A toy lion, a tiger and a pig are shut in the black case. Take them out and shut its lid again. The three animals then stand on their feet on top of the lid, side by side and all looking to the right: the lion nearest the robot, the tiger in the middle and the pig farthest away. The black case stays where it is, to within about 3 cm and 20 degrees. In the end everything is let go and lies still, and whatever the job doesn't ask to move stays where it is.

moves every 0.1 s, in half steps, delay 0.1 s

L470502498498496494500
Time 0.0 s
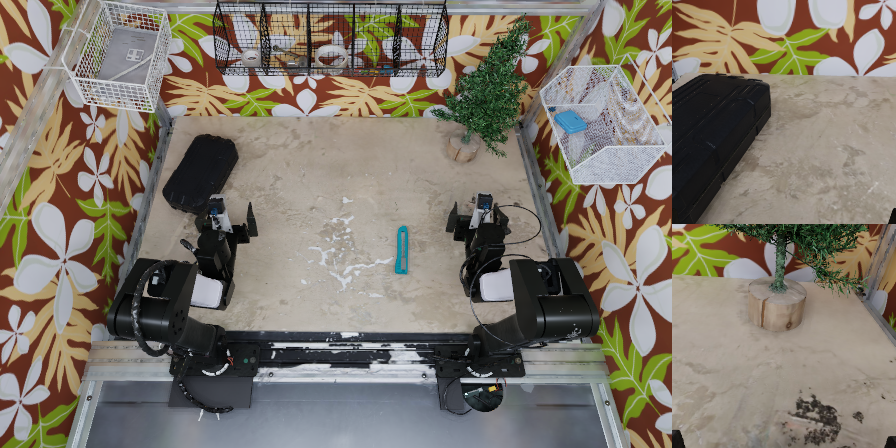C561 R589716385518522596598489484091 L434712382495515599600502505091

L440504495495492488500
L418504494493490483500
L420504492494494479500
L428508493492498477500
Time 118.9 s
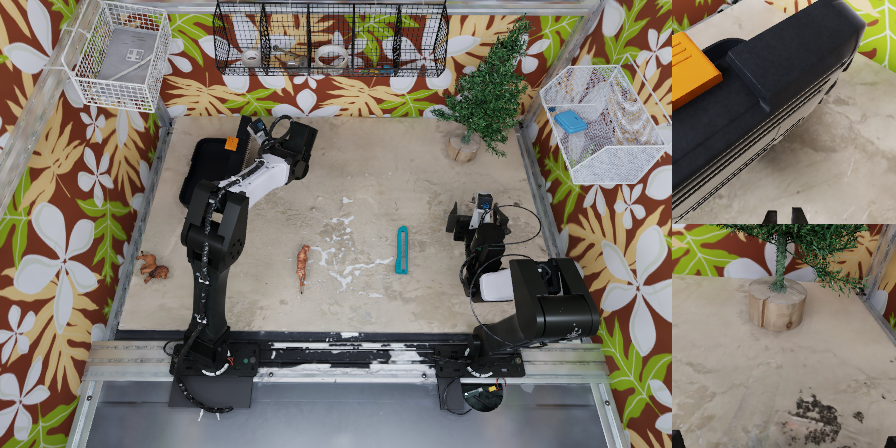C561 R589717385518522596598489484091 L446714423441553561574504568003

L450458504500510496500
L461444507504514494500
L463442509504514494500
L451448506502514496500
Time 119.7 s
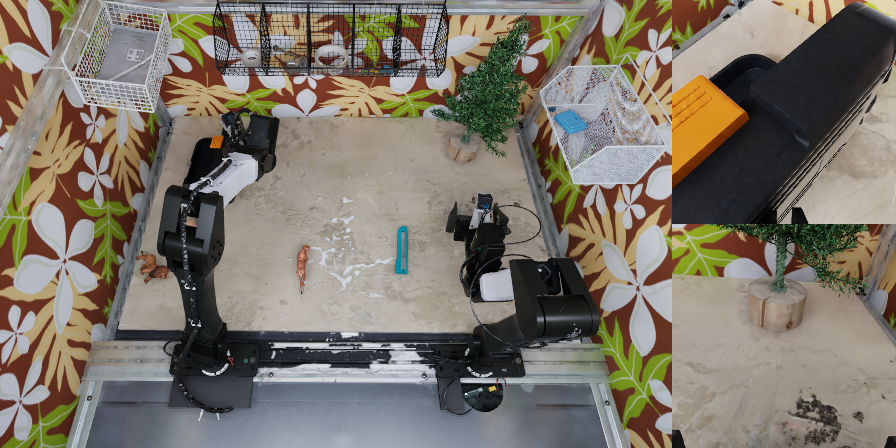C561 R589717385518522596598489484091 L432710424450560563580503560003

L417476506496524496500
L411486505494528496500
L438488503496524498500
L446498504496528496500
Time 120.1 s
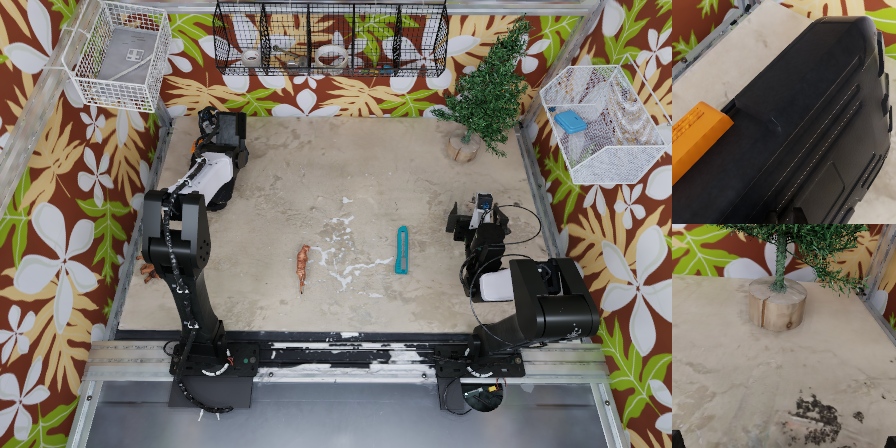C561 R589717385518522596598489484091 L417711425456564563583502555003

L451506506496532496500
L465500505498530496500
L456512505496530496500
L461522507496534496500
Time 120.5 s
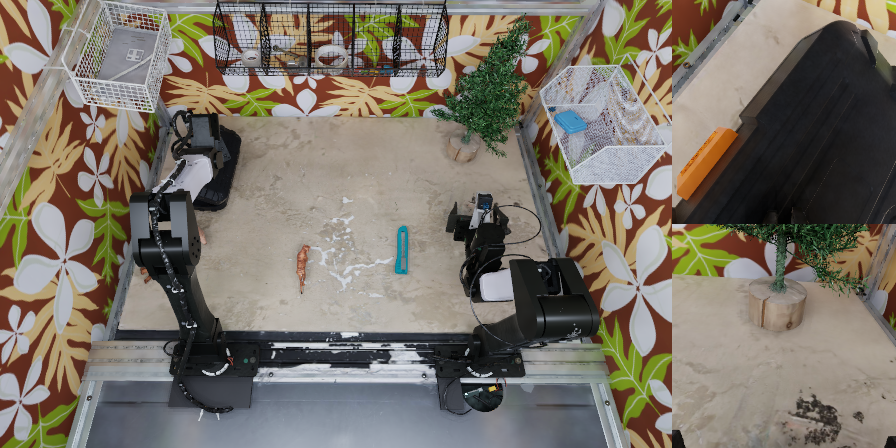C561 R589717385518522596598489484091 L409714425465568564588502547003

L473522510498532496500
L475534508496530498500
L485540507496530498500
L489540507496528498500
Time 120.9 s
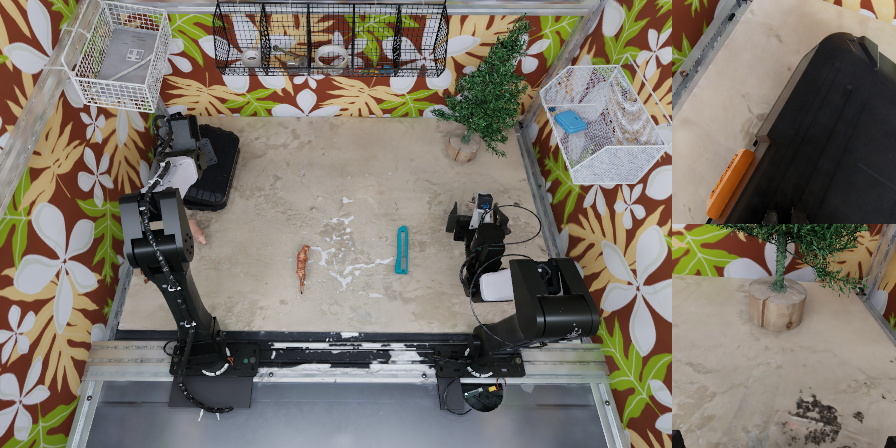C561 R589717385518522596598489484091 L403717426472570566592501538003

L492534505496526498500
L494526506498522498500
L500518506500518500500
L502514506502516500500
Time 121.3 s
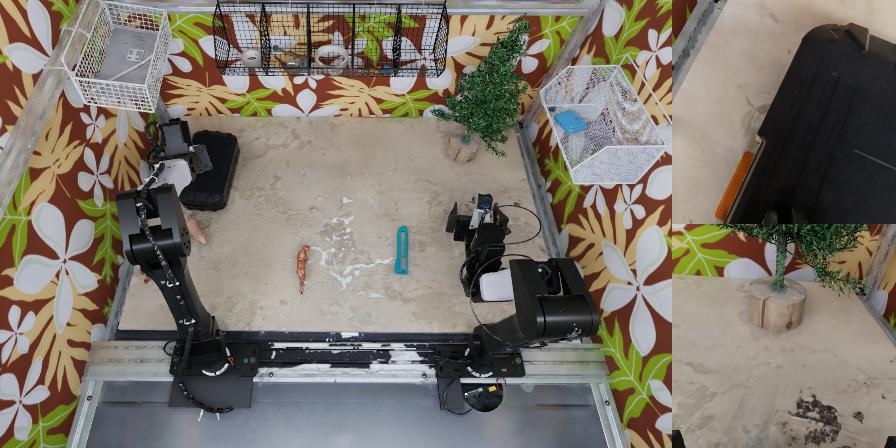C561 R589717385518522596598489484091 L400723425479573565595501530003

L502512506504514500500
L500514506504514500500
L498518504502512500500
L498516504502510500500
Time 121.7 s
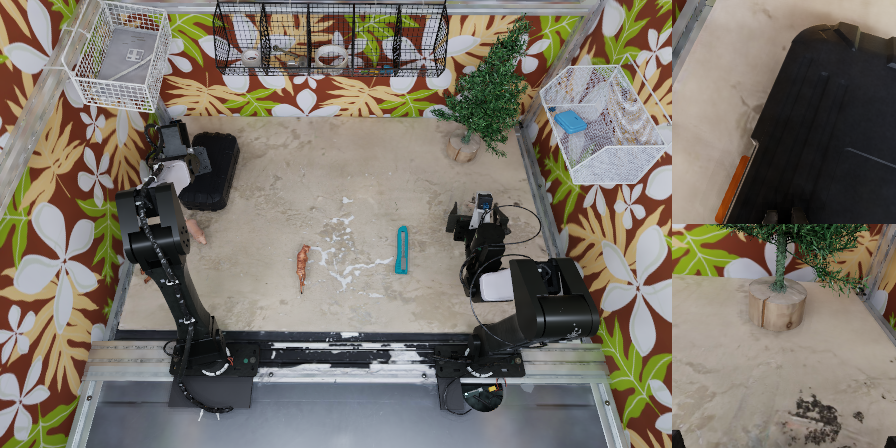C561 R589717385518522596598489484091 L400725426481573565596501527003

L500510502502510498500
L502510500502508498500
L502510498500508498500
L502510498500506500500
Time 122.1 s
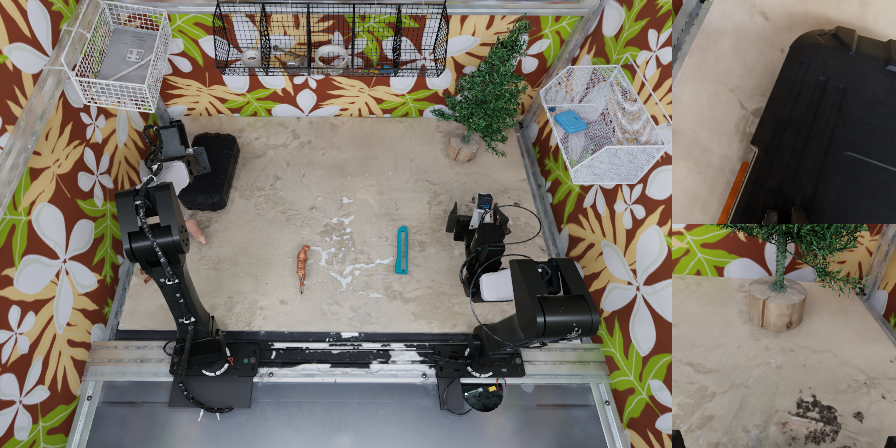C561 R589717385518522596598489484091 L400725426482573566597501526003

L502510498500506500500
L502510498
L502510496
L502510496
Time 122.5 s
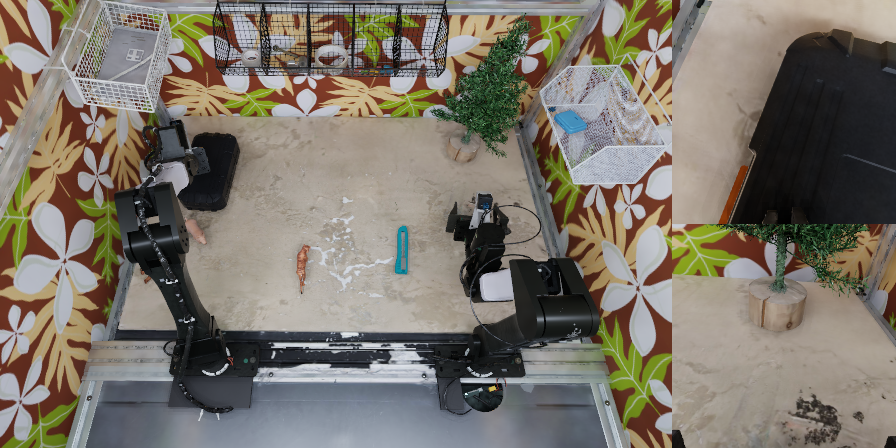C561 R589717385518522596598489484091 L400725427483572568597501524003

L502510496
L502510494
L502508494
L502508494
L502508494
L502508496
L502508494
L502508496
L502508496
L502508496
L502508496
L502508496
L502508496
L500506496
L500506496
L502506496
L502506496
L503482488
L506458478
L508440454496498494500
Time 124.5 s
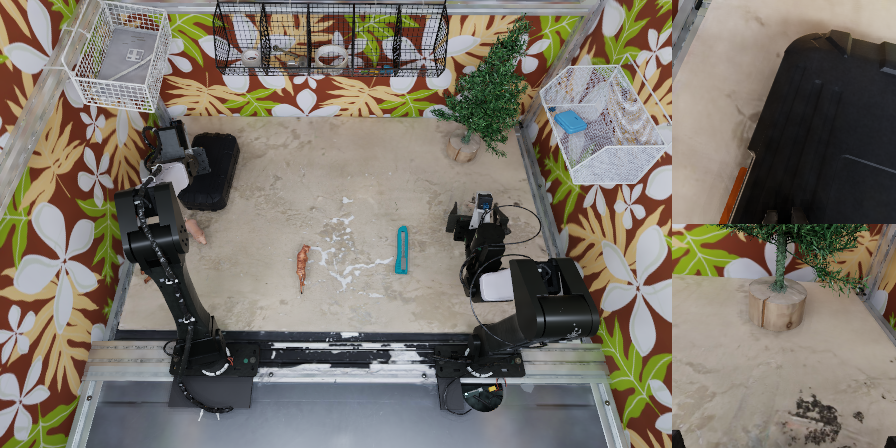C561 R589717385518522596598489484091 L400725427483572568597501523003

L511422433495496488500
L507422430499494484500
L498418444506490480500
L492416453512486477500
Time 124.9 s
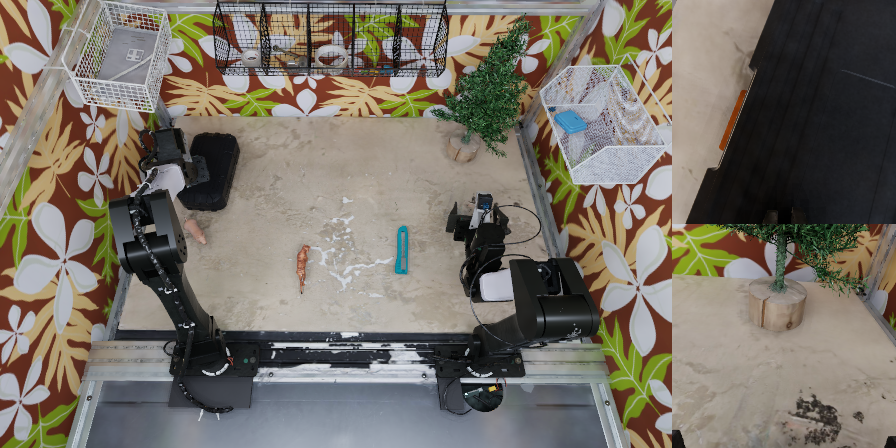C561 R589717385518522596598489484091 L402725413489582556597496525003

L489414455514482473500
L492414445514480469540
L493416439515480465540
L495420465518486475524
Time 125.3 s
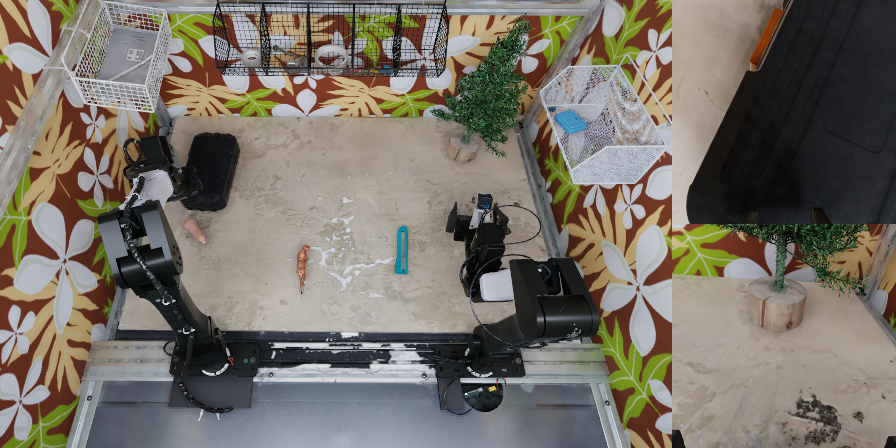C561 R589717385518522596598489484091 L401723400498587550592482535041

L497428466516486475500
L499436462514484473500
L496438472516486479500
L493440465516484477500
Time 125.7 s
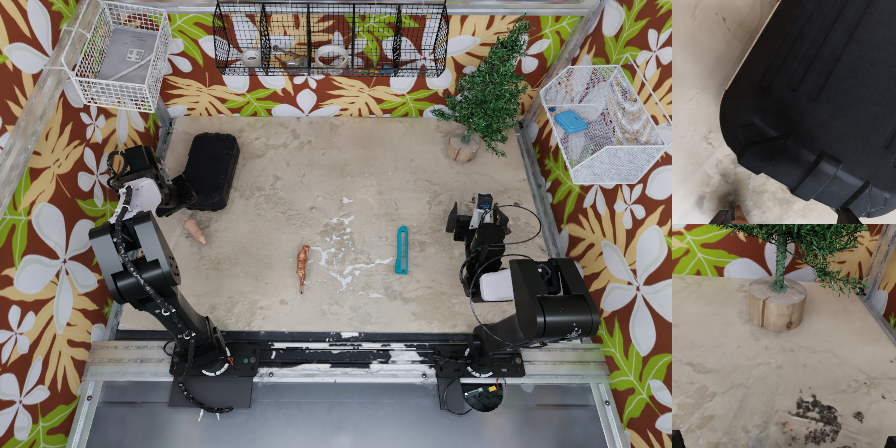C561 R589717385518522596598489484091 L401723390508589545584470545044

L495444462518486475500
L494446473517488481500
L492450471517488481500
L494452479517490483500
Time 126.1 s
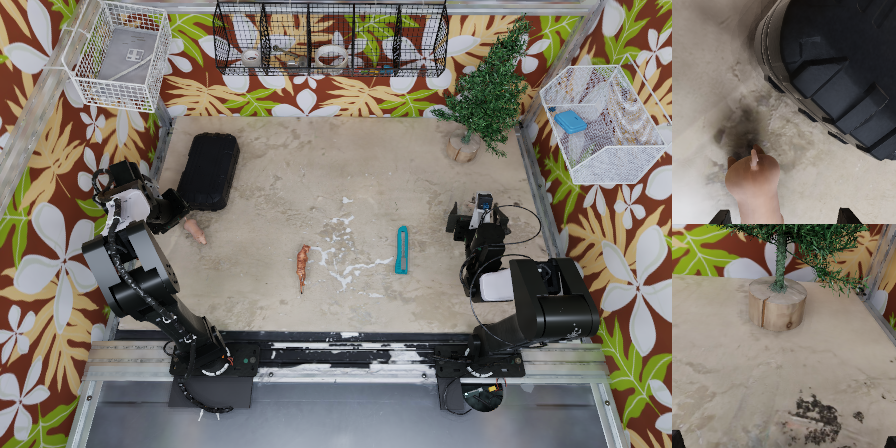C561 R589717385518522596598489484091 L402724381517589542576461552044

L492456473517488483500
L491452491519492491500
L492452499520494496500
L490452505522494498500
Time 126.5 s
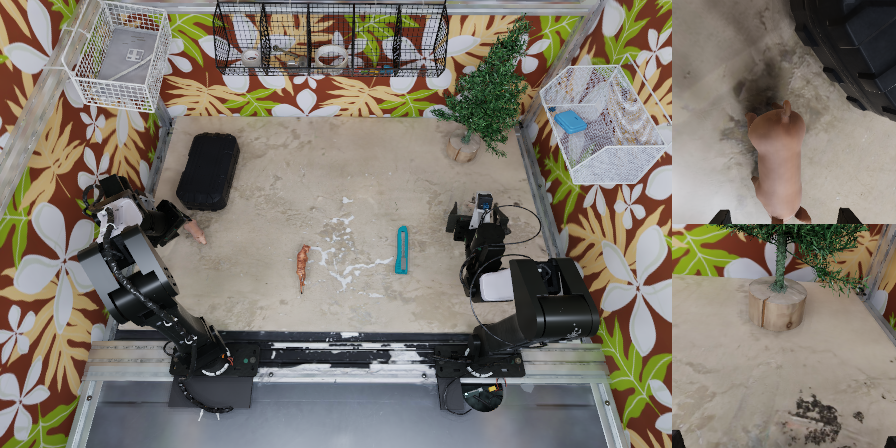C561 R589717385518522596598489484091 L402726374525588540568455557044

L486456501520494498500
L484456503520494500500
L485454509522496504500
L485456509522496504500
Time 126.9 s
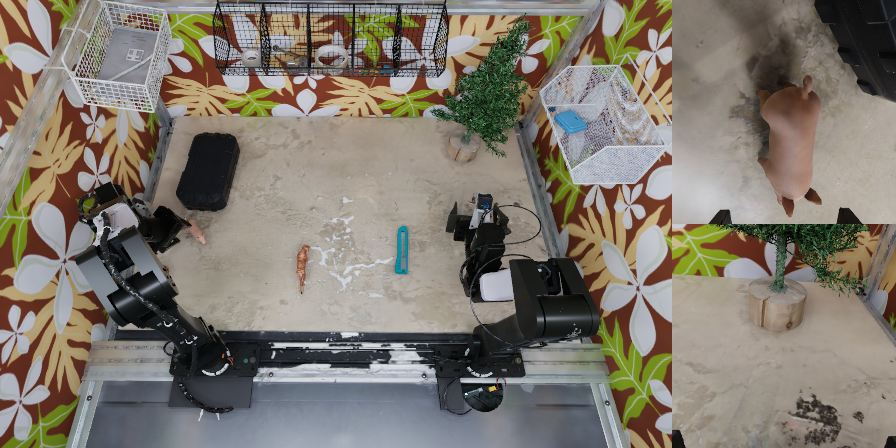C561 R589717385518522596598489484091 L402727370530587539562451561044

L485456511522496506500
L481456513522496506500
L483456515521498508500
L483454519521500510500
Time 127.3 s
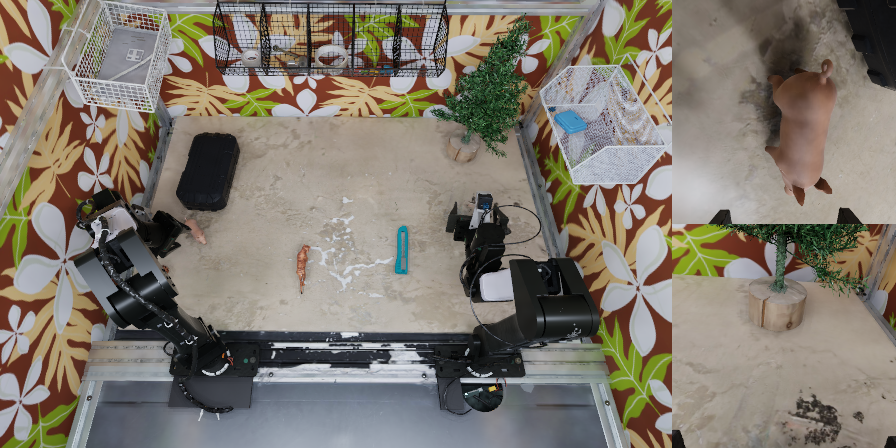C561 R589717385518522596598489484091 L402728367532586540559449563044

L482454523523500512500
L482452525523502512500
L480452527523502514500
L480452527523502514500
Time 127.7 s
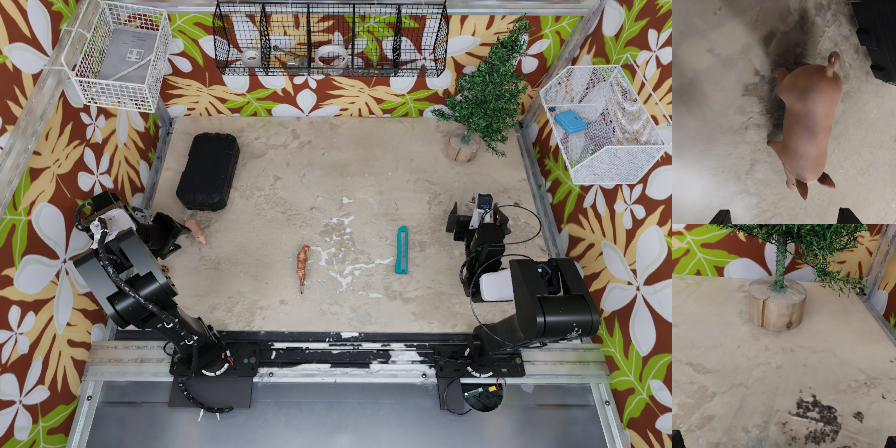C561 R589717385518522596598489484091 L403728367533586539558449563044

L478452528523502516500
L480456527521500514500
L482466523517500511500
L485480519512500507500
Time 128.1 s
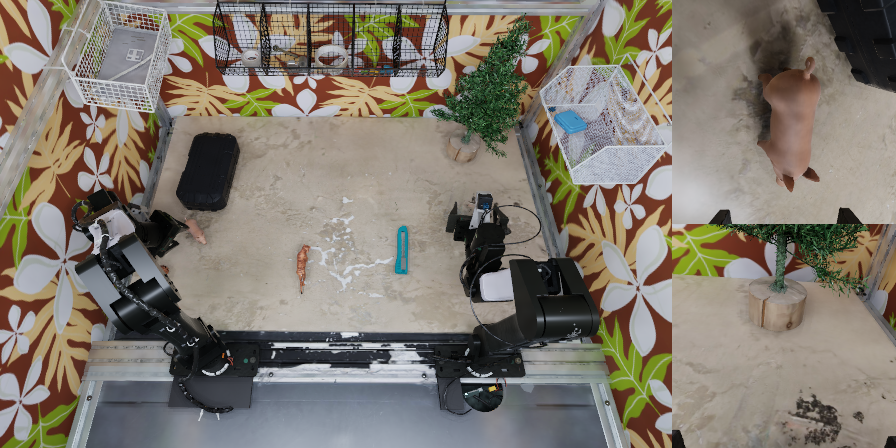C561 R589717385518522596598489484091 L402723368530584545560447560044

L489490513508500505500
L493496508
hold
hold
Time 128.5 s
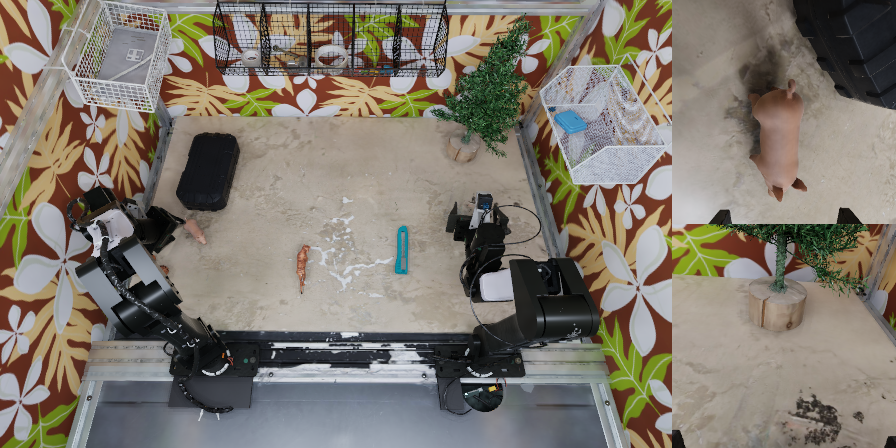C561 R589717385518522596598489484091 L400722370528583548561446558044

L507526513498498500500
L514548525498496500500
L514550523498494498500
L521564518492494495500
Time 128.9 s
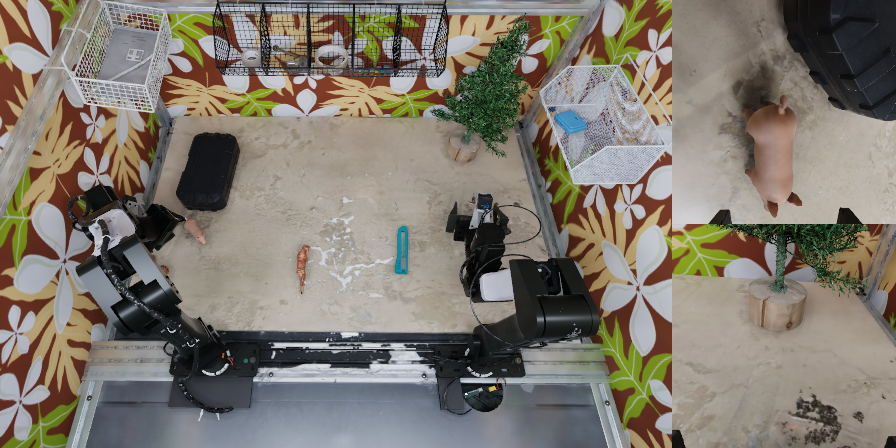C561 R589717385518522596598489484091 L401724373528582550562445556044

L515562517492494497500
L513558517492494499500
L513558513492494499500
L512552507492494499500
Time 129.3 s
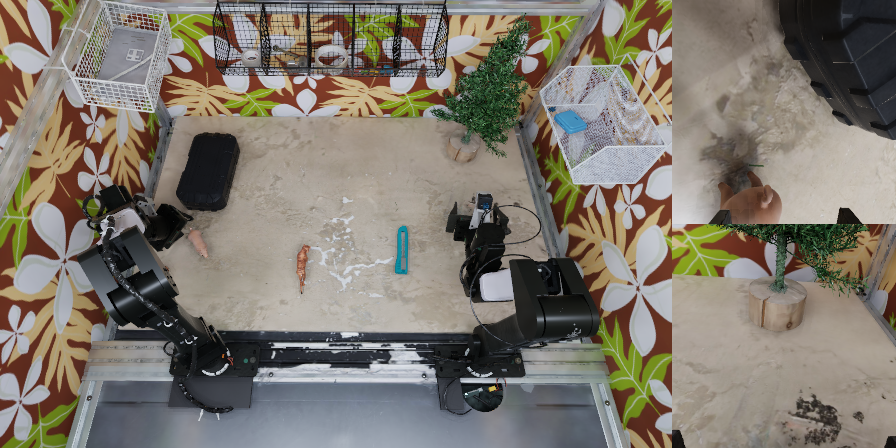C561 R589717385518522596598489484091 L403729377528582550562445556044

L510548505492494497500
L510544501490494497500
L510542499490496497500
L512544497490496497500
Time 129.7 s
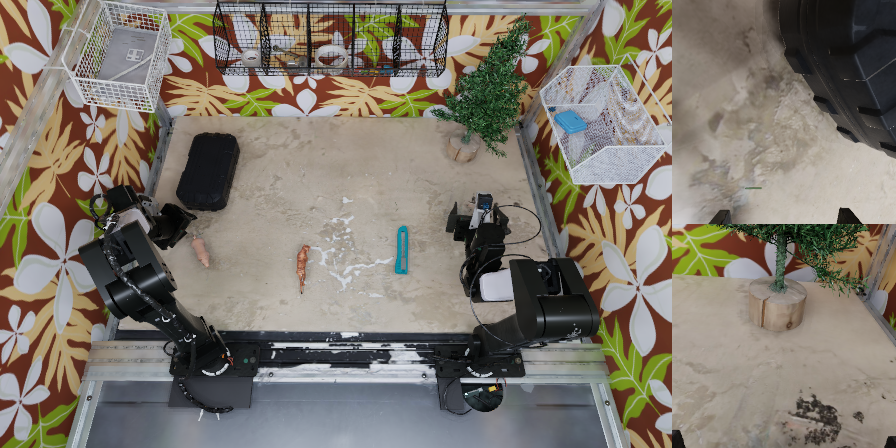C561 R589717385518522596598489484091 L403732379527581551561444556044

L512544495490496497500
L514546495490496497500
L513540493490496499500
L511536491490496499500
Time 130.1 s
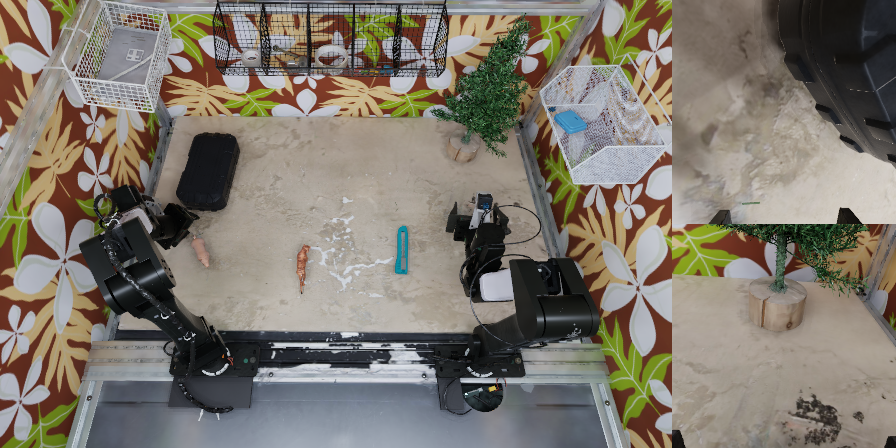C561 R589717385518522596598489484091 L404735381527581552561444556044

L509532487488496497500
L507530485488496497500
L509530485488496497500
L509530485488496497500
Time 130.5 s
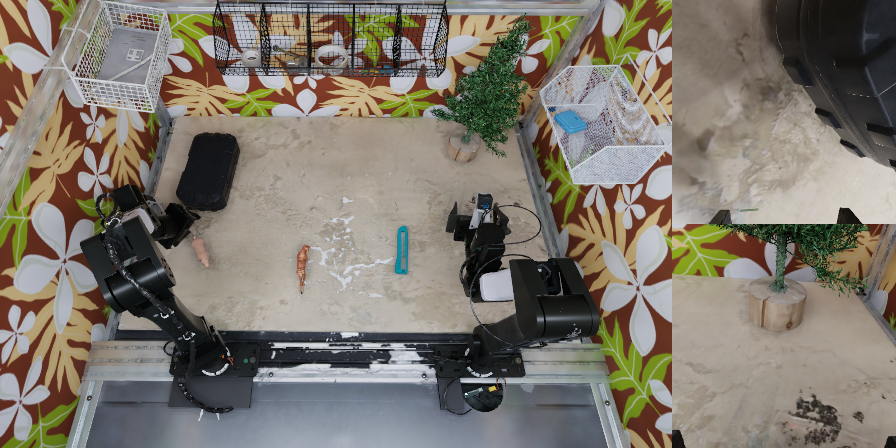C561 R589717385518522596598489484091 L404735381527581552561444556044

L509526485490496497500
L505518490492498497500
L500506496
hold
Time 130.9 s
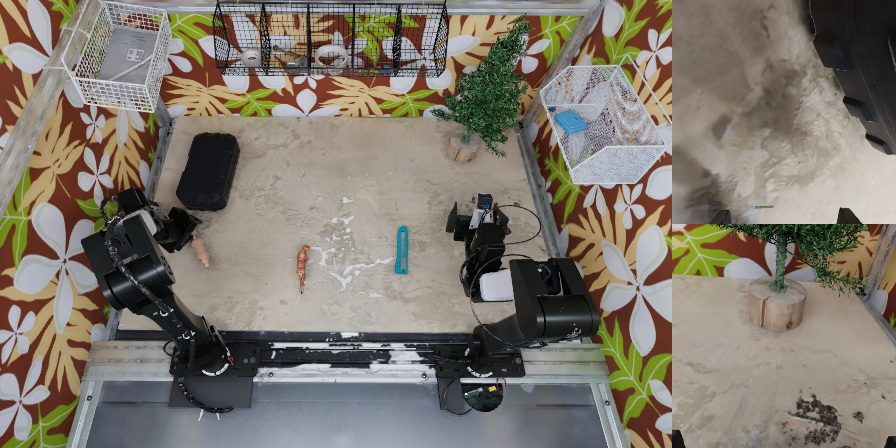C561 R589717385518522596598489484091 L405738379527583548560446559044

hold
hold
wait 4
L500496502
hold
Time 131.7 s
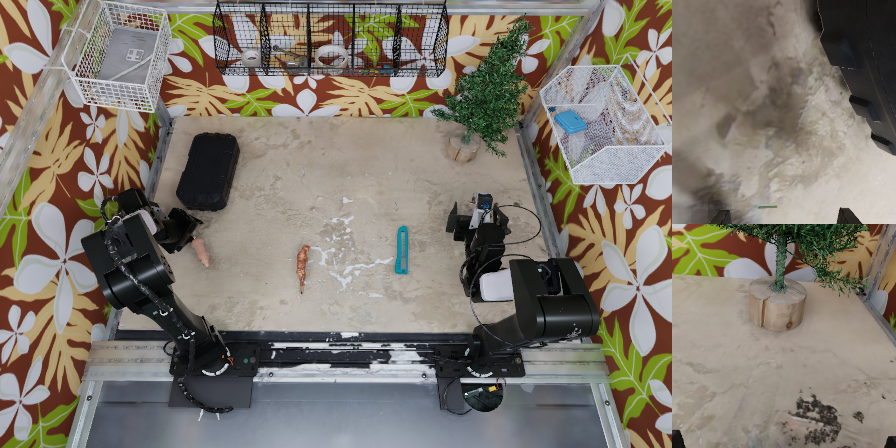C561 R589717385518522596598489484091 L405739379527584548560446560044

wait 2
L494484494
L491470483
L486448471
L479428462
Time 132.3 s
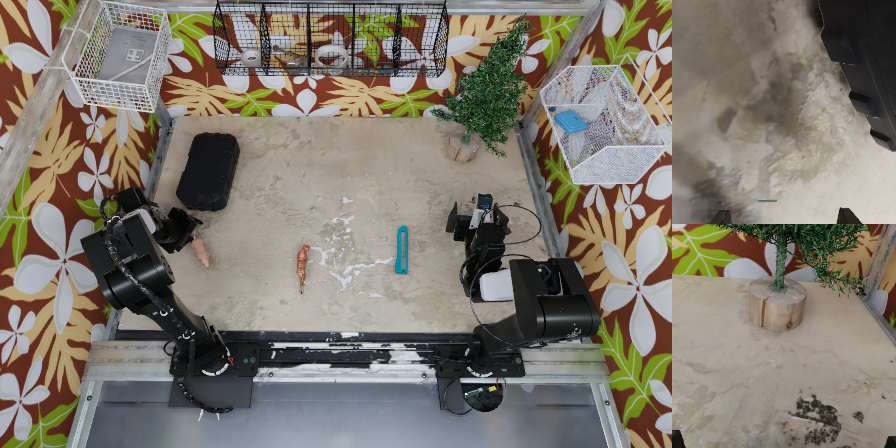C561 R589717385518522596598489484091 L405737377528584546559447561044

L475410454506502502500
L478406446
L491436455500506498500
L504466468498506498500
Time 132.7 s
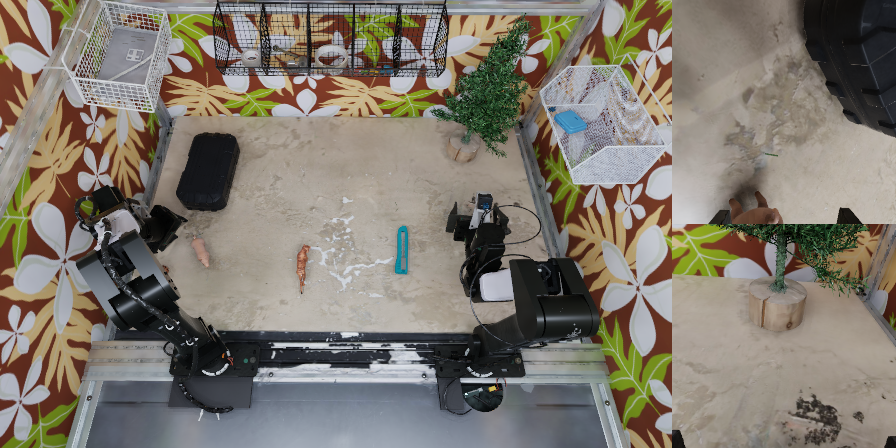C561 R589717385518522596598489484091 L398723372524583550559447561044

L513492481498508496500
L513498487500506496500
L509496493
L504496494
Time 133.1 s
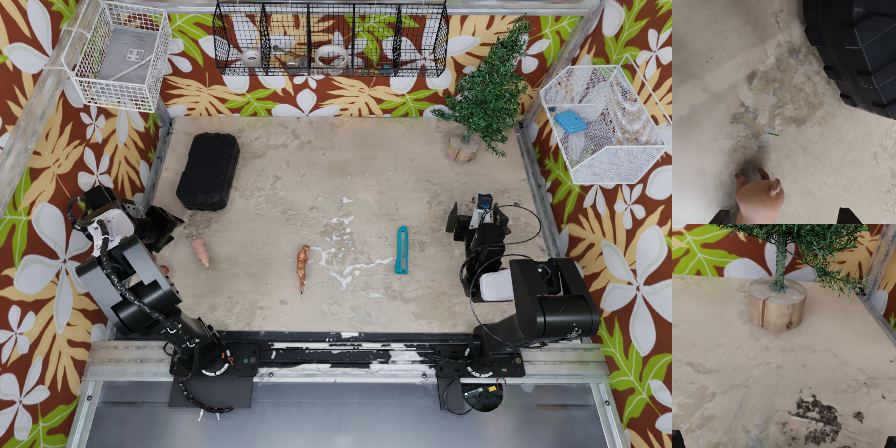C561 R589717385518522596598489484091 L400722370527584547559447561044

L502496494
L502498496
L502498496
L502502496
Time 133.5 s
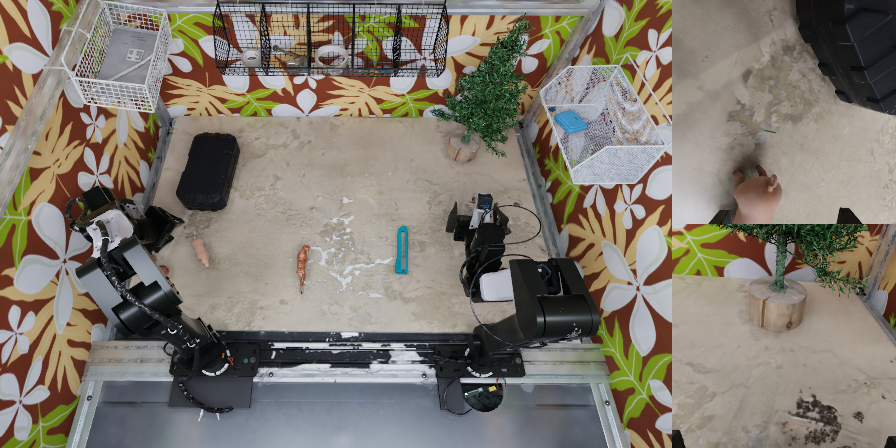C561 R589717385518522596598489484091 L400721370527583549560446559044

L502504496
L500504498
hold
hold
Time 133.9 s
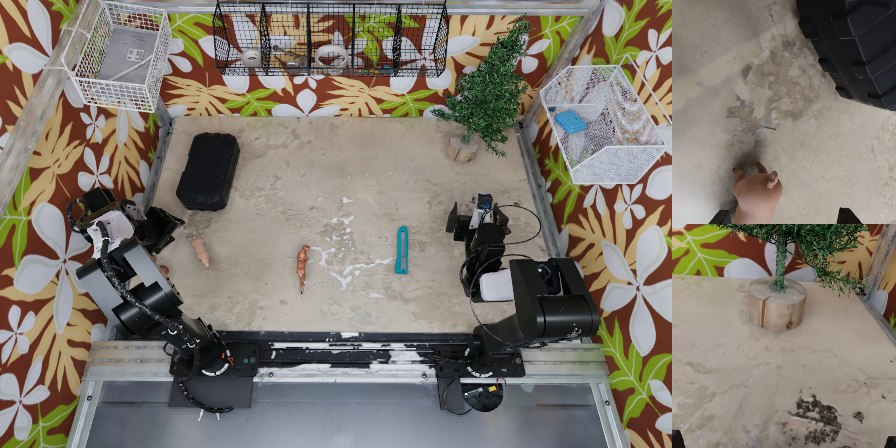C561 R589717385518522596598489484091 L400722369528583548560446559044

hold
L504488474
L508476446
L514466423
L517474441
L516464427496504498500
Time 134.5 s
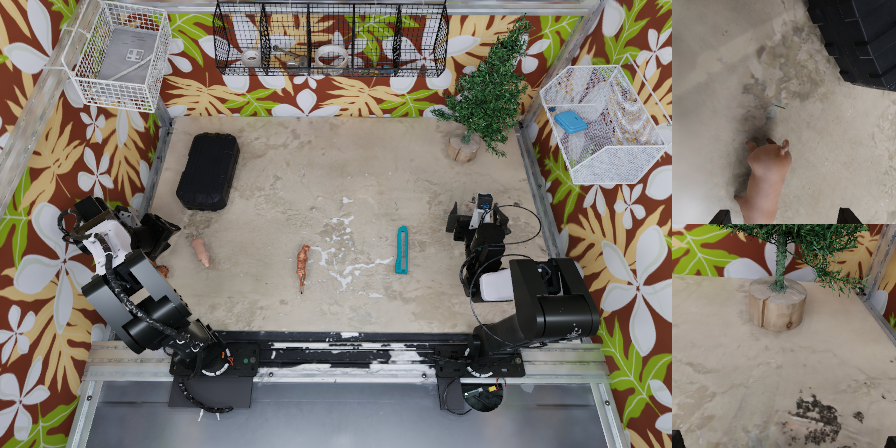C561 R589717385518522596598489484091 L400716361525583551560446559044

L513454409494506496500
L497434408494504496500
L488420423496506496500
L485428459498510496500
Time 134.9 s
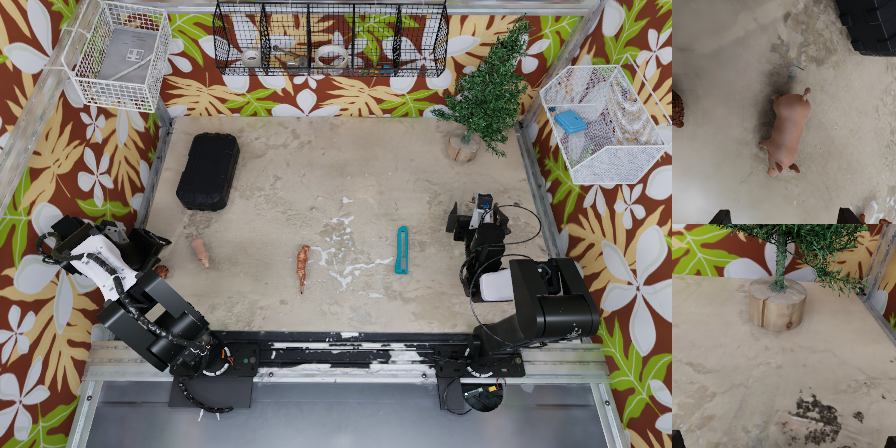C561 R589717385518522596598489484091 L398710349524583550558447561044

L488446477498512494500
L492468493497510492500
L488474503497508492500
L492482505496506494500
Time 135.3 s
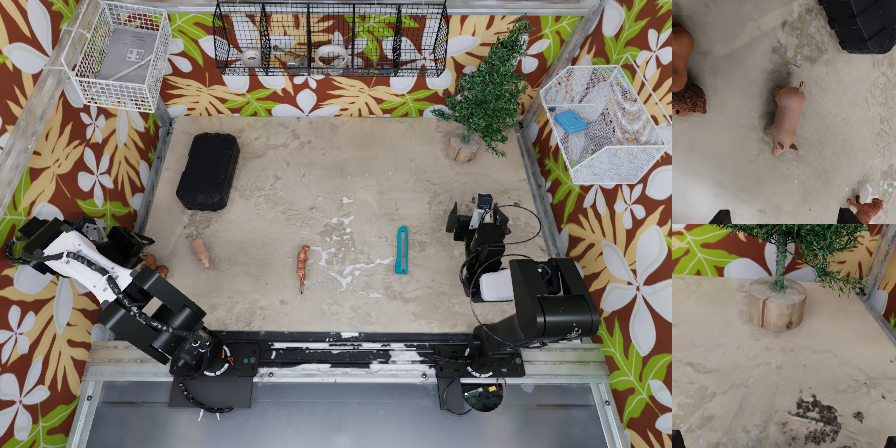C561 R589717385518522596598489484091 L394701346525583550560447559044

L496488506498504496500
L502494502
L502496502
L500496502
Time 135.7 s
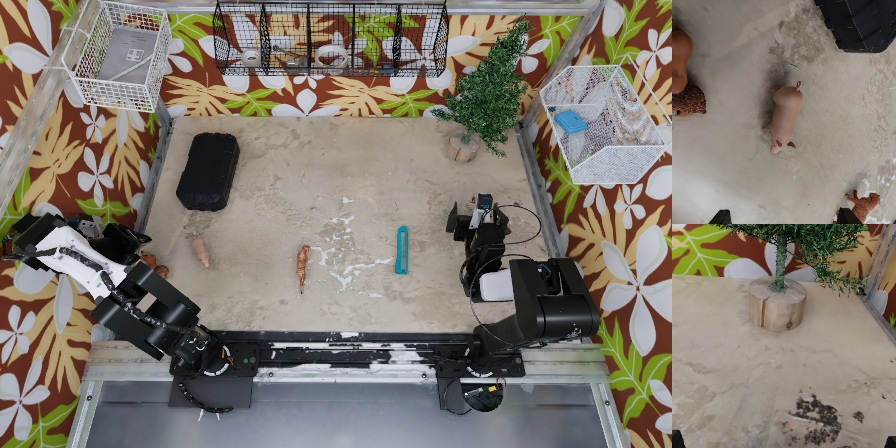C561 R589717385518522596598489484091 L393700346526583549561446559044

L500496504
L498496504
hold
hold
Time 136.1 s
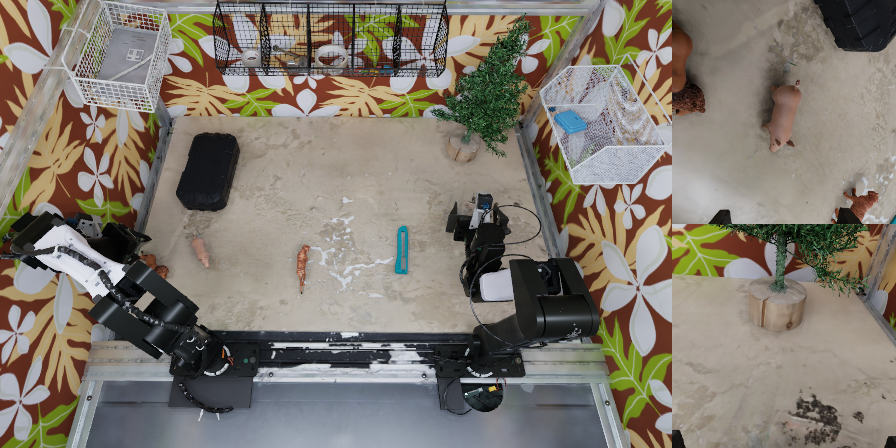C561 R589717385518522596598489484091 L393699347527583549560446559044

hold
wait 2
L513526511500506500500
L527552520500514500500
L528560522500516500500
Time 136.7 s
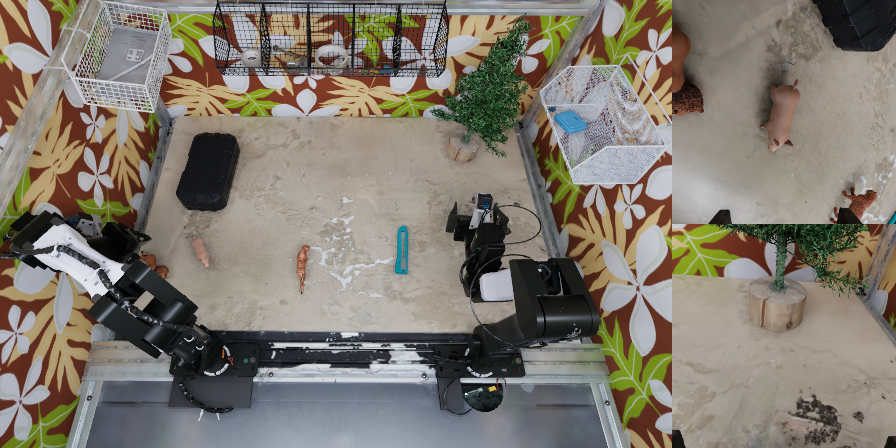C561 R589717385518522596598489484091 L395701348529583548562446557044

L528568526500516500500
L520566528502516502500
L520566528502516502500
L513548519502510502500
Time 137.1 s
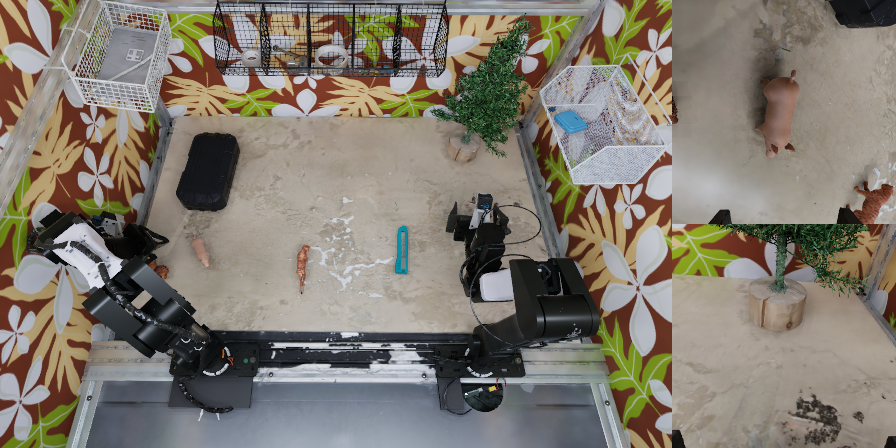C561 R589717385518522596598489484091 L400711351535583543566445551044

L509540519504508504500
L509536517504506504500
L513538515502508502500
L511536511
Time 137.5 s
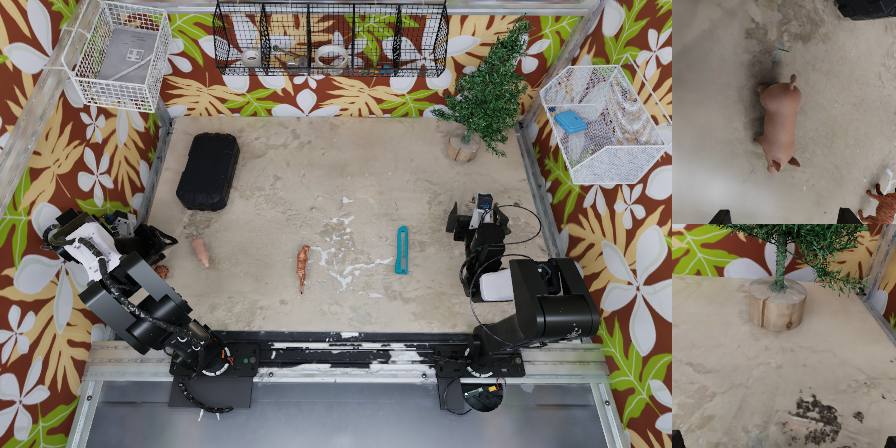C561 R589717385518522596598489484091 L402715353536583543569446547044

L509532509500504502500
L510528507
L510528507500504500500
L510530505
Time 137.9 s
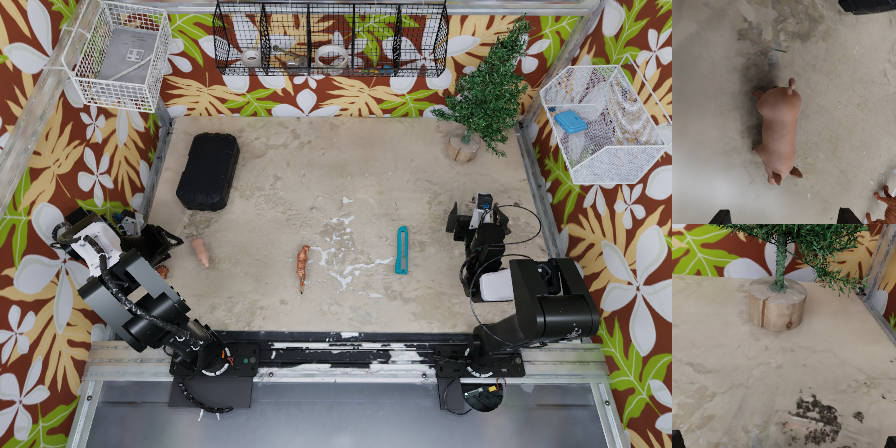C561 R589717385518522596598489484091 L403718355537583542571446545044

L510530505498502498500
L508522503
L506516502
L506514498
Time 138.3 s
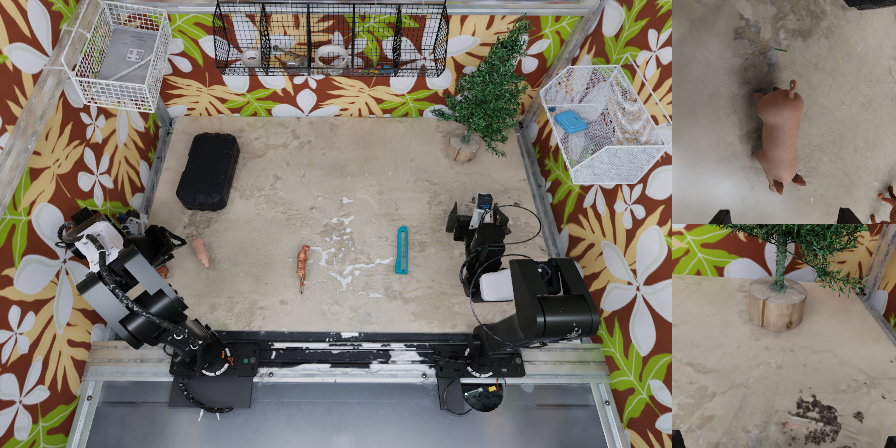C561 R589717385518522596598489484091 L404720356538583541572446544044

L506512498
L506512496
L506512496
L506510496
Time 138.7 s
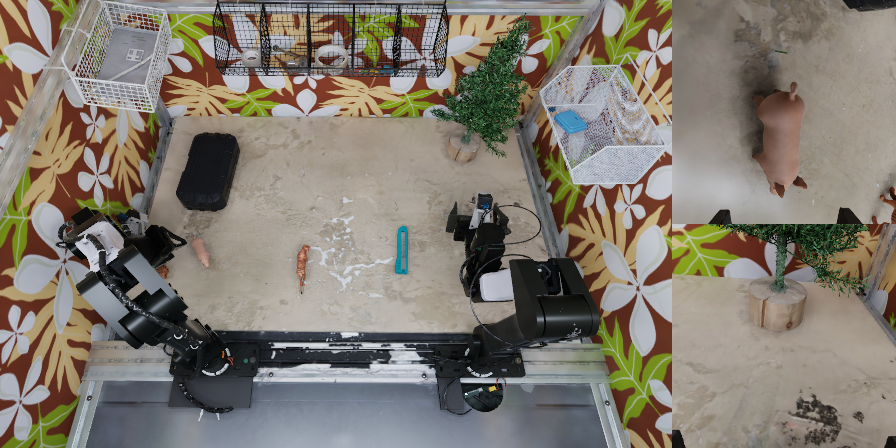C561 R589717385518522596598489484091 L404721356538583541572446543044

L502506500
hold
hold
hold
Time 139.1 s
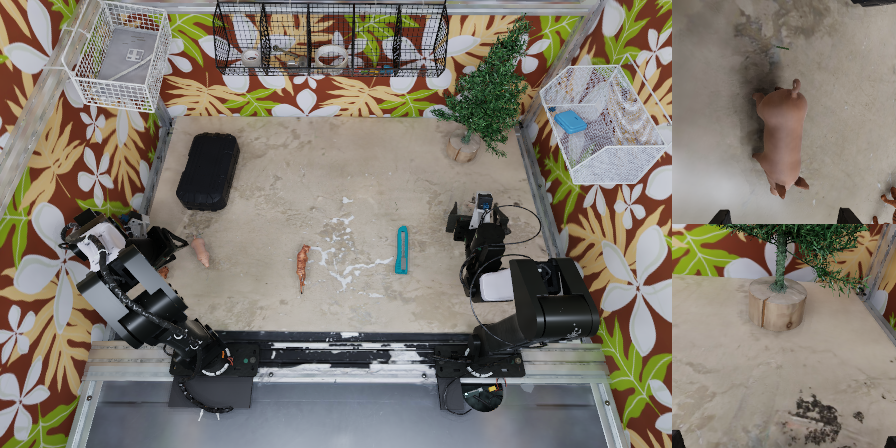C561 R589717385518522596598489484091 L404722355538583541571445544044

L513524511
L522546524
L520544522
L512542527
